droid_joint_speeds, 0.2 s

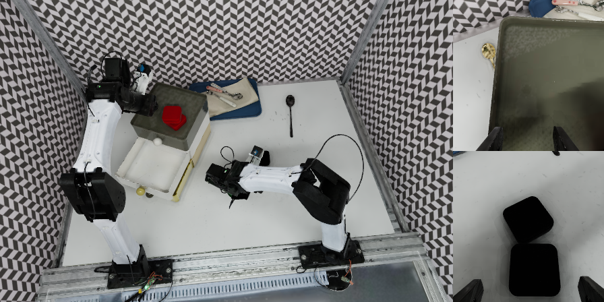R joints 56 111 71 -49 48 89, 294 -91 60, 61 -42 -67, -55 -83 2, 84. L joints -5 111 116 -62 10 14, 484 243 236, 51 -22 -83, -37 -93 1, 43. Camera -116 29 942, 49 -3 -87, -9 -100 -2

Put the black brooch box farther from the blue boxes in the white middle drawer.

[-0.02, 0.00, -0.06, 0.08, 0.00, -0.03, 0.10, 0.00, 0.00, -0.01, 0.00, 0.00, 0.00, 0.53]
